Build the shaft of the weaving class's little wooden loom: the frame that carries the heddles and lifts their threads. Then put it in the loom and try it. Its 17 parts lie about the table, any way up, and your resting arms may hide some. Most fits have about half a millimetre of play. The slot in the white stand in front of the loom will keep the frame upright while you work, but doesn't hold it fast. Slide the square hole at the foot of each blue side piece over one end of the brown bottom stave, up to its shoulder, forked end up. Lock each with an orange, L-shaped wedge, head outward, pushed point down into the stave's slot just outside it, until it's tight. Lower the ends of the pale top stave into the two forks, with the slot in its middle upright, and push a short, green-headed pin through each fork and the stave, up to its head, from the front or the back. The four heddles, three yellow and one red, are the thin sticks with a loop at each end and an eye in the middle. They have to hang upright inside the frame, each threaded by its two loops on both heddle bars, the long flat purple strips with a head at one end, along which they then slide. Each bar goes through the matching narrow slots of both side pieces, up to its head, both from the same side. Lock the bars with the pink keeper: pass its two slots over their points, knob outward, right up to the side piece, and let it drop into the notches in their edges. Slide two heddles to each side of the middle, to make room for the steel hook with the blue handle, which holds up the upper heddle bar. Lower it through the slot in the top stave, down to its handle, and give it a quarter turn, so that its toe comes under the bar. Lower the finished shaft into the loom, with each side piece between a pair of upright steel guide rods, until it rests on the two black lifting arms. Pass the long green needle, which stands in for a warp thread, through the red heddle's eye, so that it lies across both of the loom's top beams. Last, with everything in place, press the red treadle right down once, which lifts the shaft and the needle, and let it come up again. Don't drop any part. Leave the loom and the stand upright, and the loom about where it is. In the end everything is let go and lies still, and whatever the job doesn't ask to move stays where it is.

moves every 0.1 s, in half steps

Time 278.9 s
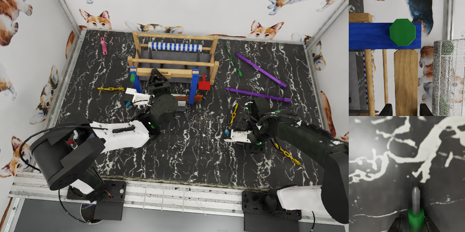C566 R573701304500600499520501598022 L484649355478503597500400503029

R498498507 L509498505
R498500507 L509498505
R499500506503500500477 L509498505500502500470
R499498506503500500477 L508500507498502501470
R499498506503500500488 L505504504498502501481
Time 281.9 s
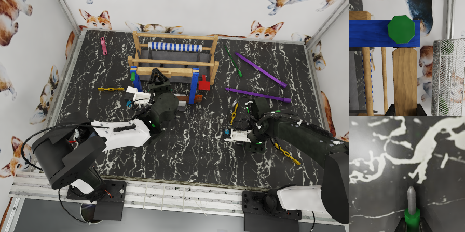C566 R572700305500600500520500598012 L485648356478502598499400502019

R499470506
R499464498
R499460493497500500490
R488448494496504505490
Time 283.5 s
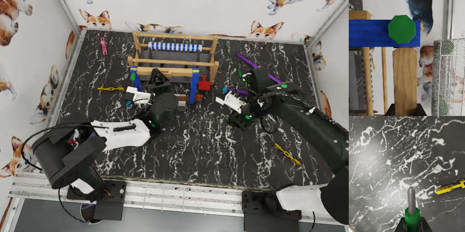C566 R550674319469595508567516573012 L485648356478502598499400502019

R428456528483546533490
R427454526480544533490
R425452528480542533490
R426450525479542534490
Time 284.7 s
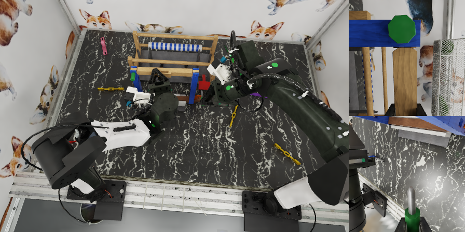C566 R523652328436577505577563514012 L485649356478502598499400502020

R455466507478518520490
R459470506478516517490
R460470511479514516490
R472480516486510511490
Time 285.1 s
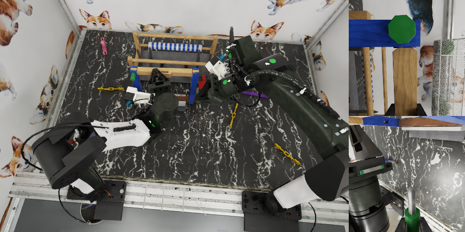C566 R519649329431573503573569500012 L485649356478502598499400502020

R484492518491506507490
R489500519494504505490
R495502519
R497502522498504501490
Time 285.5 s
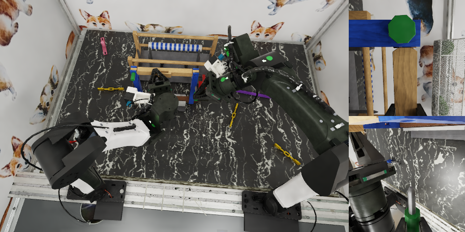C566 R517649330430572501572570496012 L485649356478503598500400502020

R498500524
R498498524
R499498518
R497498512
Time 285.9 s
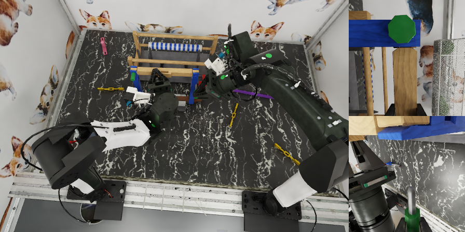C566 R518649332431572502572569495012 L485649356478503598500400503020

R496498511
R496498511
R496498511
R496498511
R496498511
R496498511
R496498511
R496498511
R496498508
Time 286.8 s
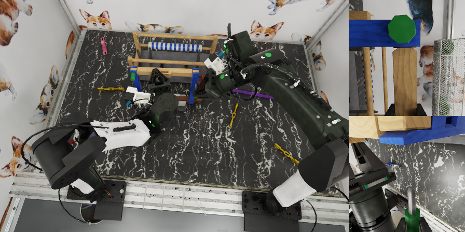C566 R517649333431572502572569494012 L485649356478503598500400503020

R496498505
R498498504
R498498504
R498498504
R498498504
R498498504
R498498504
R498498504
R497498502
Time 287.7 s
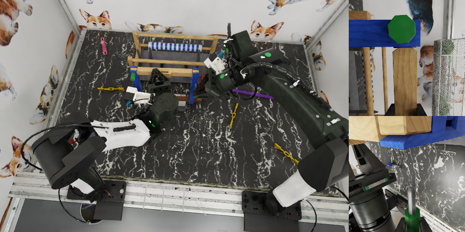C566 R517649333430572502572570495012 L485649356478503598500400503020

hold
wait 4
R500500500503498500490
R501500502
R502500503500496500490
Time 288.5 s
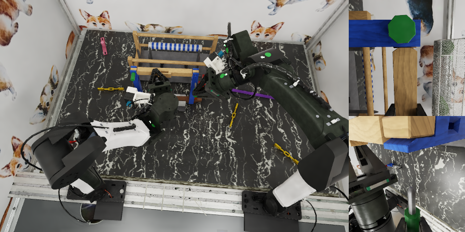C566 R517649334430571503571570496012 L485649356478503598500400503020

R502500506
R505500509
R506504508496500498490
R506504508493500498490
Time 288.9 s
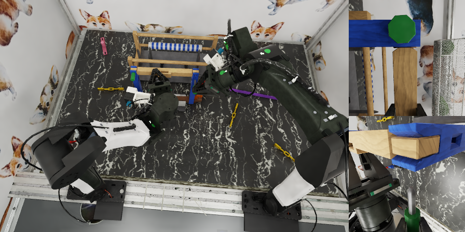C566 R517648336429571503571571496012 L485649356478503598500400503020

R505504504493500498490
R505504504493500498490
R507504502493500498490
R506502505494500499490
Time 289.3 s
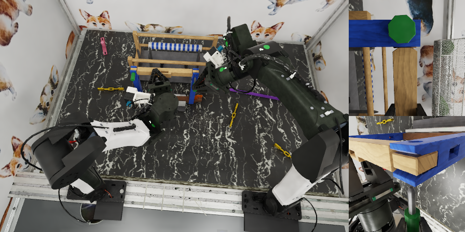C566 R517648339429571502571571495012 L485649356478503598500400503020

R506502508
R506504501
R505504496
R504504492
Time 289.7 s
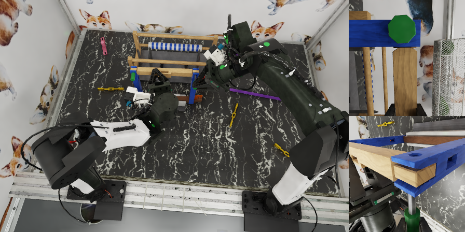C566 R517648340429571502570571494012 L485649356478503598500400503020

R504504492
R504504492
R504504492
R504504492
R504504492
R504506492
R504504492
R505504494
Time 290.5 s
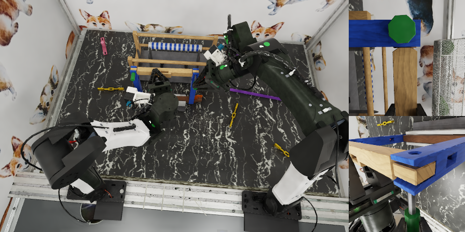C566 R517648340429571502571571494012 L485649356478503598500400503020

R504504495
R504504495
R504504495
R502504496
R504504495
R504504495
R504504495
R502504496
R502504496
R502504496
R502504496
R502504496
R502504496
R502504496
R502504496
R503502498
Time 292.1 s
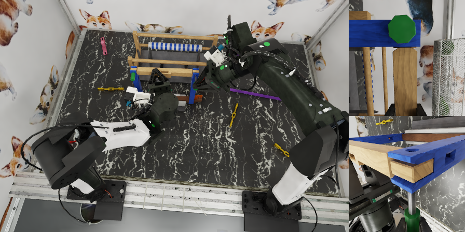C566 R517648339430571501571570494012 L485649356478503598500400503020

R502502499
hold
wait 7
R500500503
R499500506
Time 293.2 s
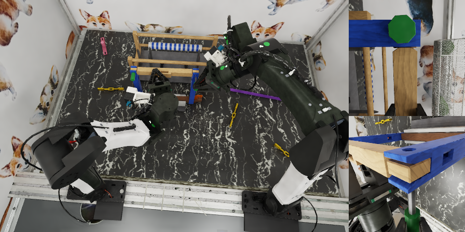C566 R518649339430571501571570494012 L485649356478503598500400503020

R500500510
R500498513
R502498516
R502498516
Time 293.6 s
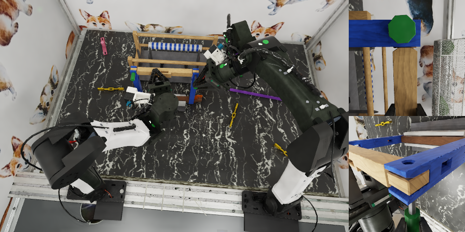C566 R518649341430571501571570493012 L485649356478503598500400503020

R503498513
R503498513503502498490
R504498515
R505498519506504498490
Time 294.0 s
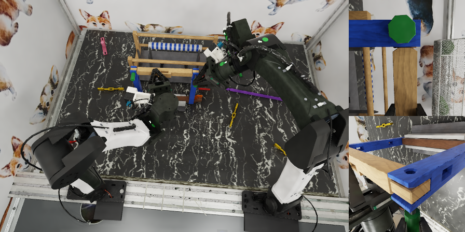C566 R518649343429571501571570494012 L485649356478503598500400503020

R506498524506504498490
R506498521509504498490
R505498526509504498490
R506498528510504497490
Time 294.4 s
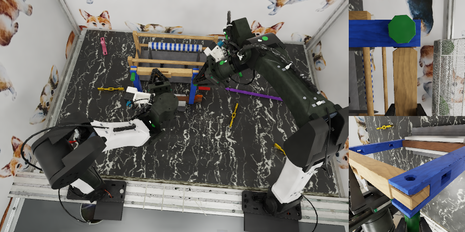C566 R518649344429571501571571493012 L485649356478503598500400503020

R507498532510504497490
R509498534510504497490
R509498534510504497490
R509496534510504497490
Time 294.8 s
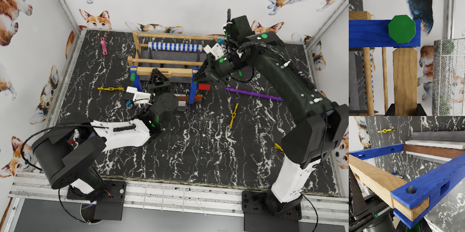C566 R518649347429571502570571494012 L485649356478503598500400503020

R509496534510504497490
R508496537510504497490
R508496537513504497490
R510496535513506497490
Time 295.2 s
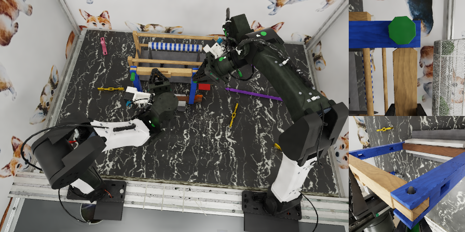C566 R518649347430571500571570493012 L485649356478503597500400503020

R510498535514506499490
R510498535514506499490
R508498529512506499490
R507498522509504498490
R506498518507504499490
R504500512504502499490
R504500512
R504500512
R505500514506502498490
R504500512506502498490
R504500512504502499490
R504500512
R504500512504502499490
R504500512506502498490
R504498512506502498490
R504500512504502499490
R504500512504504499490
R504500512504504499490
R504500512506502498490
R504500512504502499490
R504500512504504499490
R504500512506504498490
R503500513506504498490
R504500512506504498490
R504500512504504499490
R504500512504504499490
R504500512506504498490
R504500512506502498490
R503500513504504499490
R504500512506504498490
R504498512506504498490
R504500512506504498490
R503500513506504498490
R502500506503502500490 L500500500
R500500500500500500490 L498502501
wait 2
R500500500500500500540
R500500500500500500540
R500500500500500500539
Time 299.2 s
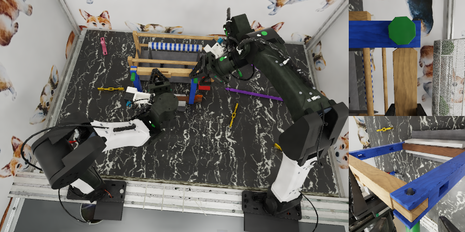C566 R518649347429571500571570493053 L485649356478503598500400503020

R499500498500500500512
R496500498500500500506
hold
R496500498
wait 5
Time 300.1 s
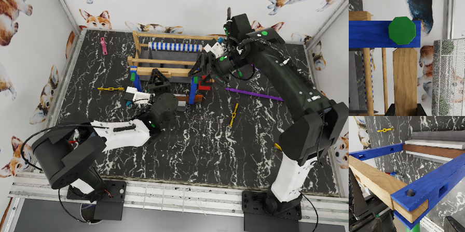C566 R518649347429571500570571493061 L485649356478502598500400502020

R511494494497498500500
R521486491
R543478497502496493500
R565476505509494488500
R581490516519488482500
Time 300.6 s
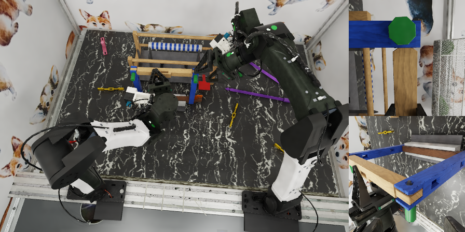C566 R524645349430572503572570496061 L485649356478502598500400502020

R589510520526484478500
R562522508518484481500
R560526512521482478481
R566528517524478476481
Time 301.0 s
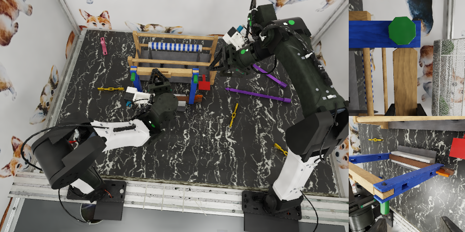C566 R535646353436577509577563508048 L485649356478502598500400502020

R555526513521480478490
R564532511520478477500
R573538512520476474500
R563538507517478477500
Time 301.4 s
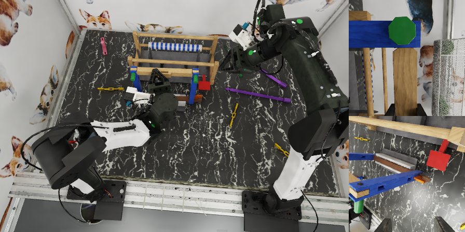C566 R545649357443581514581554523043 L485649356478502598500400502020

R570542509518476474500
R574544514521474471500
R563534512519476475500
R570538512518474474500
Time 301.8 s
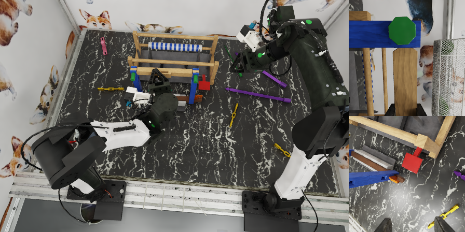C566 R555652360451585518584541535043 L485649356478502598500400502020

R575540512517470469500
R565540508512474473500
R571544506511472471500
R575544502511468469500
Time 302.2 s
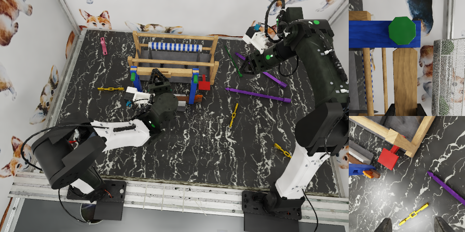C566 R565656362459589520584527548043 L485649356478502598500400502020

R567540501509472473500
R574546498506470472500
R579550497504468469500
R568546493502470473500
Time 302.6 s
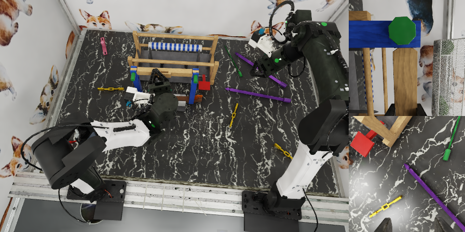C566 R577661364469593521580513559043 L485649356478502598500400502020

R572550492499468473500
R574550488498464471500
R567548488498466474500
R573550484495466474500
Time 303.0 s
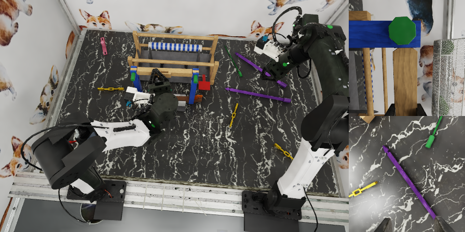C566 R588666364477595519572503570043 L485649356478502598500400502020

R575552480492464473500
R567548478490466475500
R570552473488464474500
R572554469486462475500
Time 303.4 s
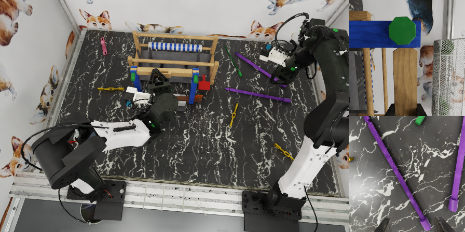C566 R599672363486598516560495580043 L485649356478502598500400502020

R564548471486466478500
R568550467484464479500
R569550464483462478500
R560548463482464481500
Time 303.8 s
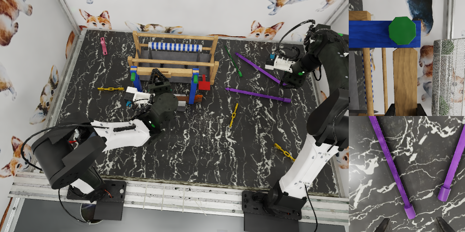C566 R609677361495599512547492588043 L485649356478502598500400502020

R557546463481466485500
R549542465482470486500
R540538467481472489500
R533532467483476491500
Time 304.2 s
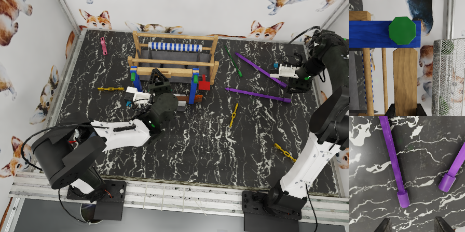C566 R617682359500600507535493594043 L485649356478502598500400502020

R525530470485480494500
R519528472486484495500
R514530472486486498500
R512530473487488500500
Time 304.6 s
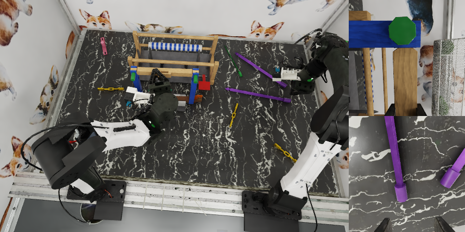C566 R621684358503600506528493596043 L485649356478502598500400502020

R509532473486490501500
R509532473486492501500
R506528475486492501500
R502524476487494503500
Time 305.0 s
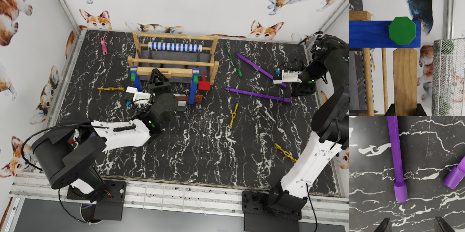C566 R622686357503600505525495597043 L485649356478502598500400502020

R499520476488496501500
R499516476488498501500
R496514475488498501500
R496512475488498501500
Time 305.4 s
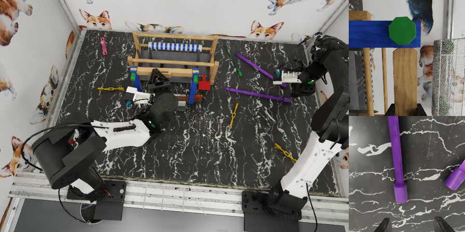C566 R623687357503600504524495597043 L485649356478502598500400502019

R497512477488498501500
R497512477488498501500
R496512475488498501500
R496512475488498501500
R496512475488498501500
R496512475488498501500
R496512475488498501500
R497510477490500503500
R498508481491500502500
R497506487494500502500
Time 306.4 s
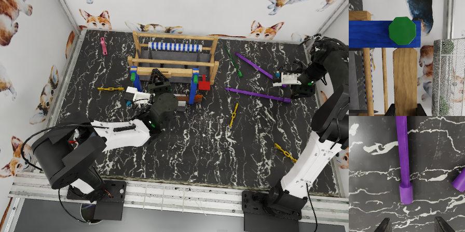C566 R623688355503600502523497597043 L485649356478502598500400502019

R499504488
R497504490
R498504491
R498502491
R498502491
R498502491
R498502491
R498502491
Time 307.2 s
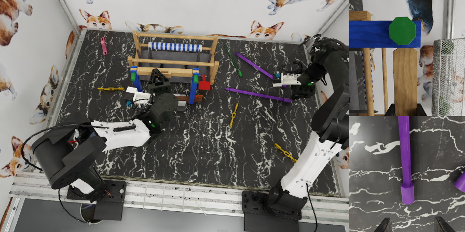C566 R623688355502600501523498597043 L485649356478502598500400502019

R498502494
R498502494
R498502497
hold
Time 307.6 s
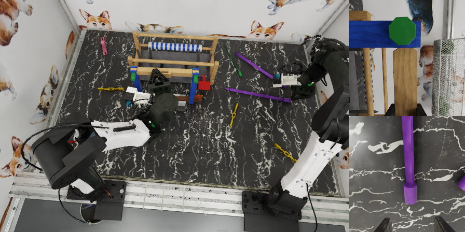C566 R622688354502600500523499597043 L485649356478502598500400502019

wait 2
R497496502
R495490506502500503500
R494486505504498512500
R492484506506498521500
R498480504508496529500
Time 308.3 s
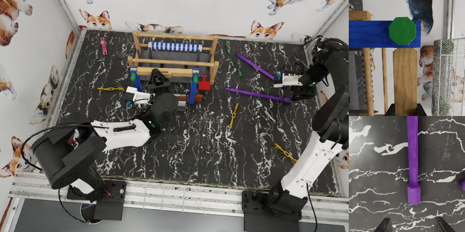C566 R622687353497600500523501597043 L485649356478502598500400502019

R504478502509496534500
R504478502510498535500
R501476504513498536500
R501484507512498526500
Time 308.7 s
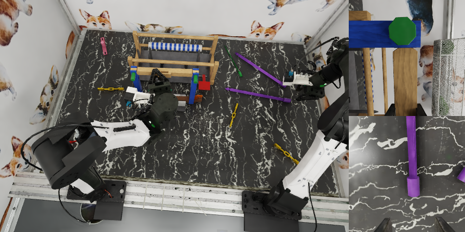C566 R626685352482598503524501597043 L485649356478502598500400502019

R500492510511498517500
R499496511509498511500
R496502511506498508500
R493506511505498506500
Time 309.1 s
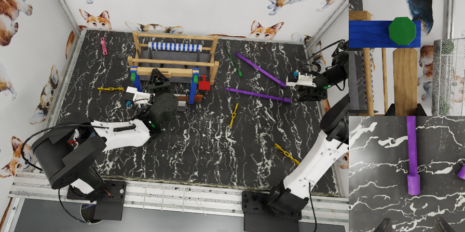C566 R627686352478597505524501597043 L485649356478502598500400502019

R490508510504498505500
R489512511
R489516509
R492512509
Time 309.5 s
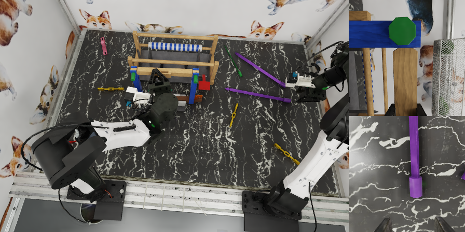C566 R626688351477597504524502597043 L485649356478502598500400502019

R494506512
R494500515507500502500
R494498515507500502500
R494500515507500502500
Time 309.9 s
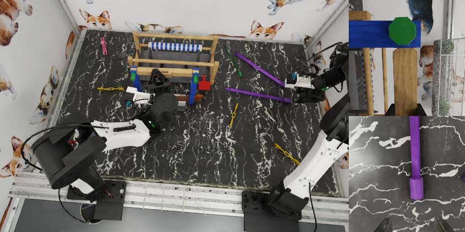C566 R626688351477597504524501597043 L485649356478502598500400502019

R493498513
R493498513
R494496512
R493496513
R494496512
R494496512
R494496512
R494496512
R494496512
R494496512
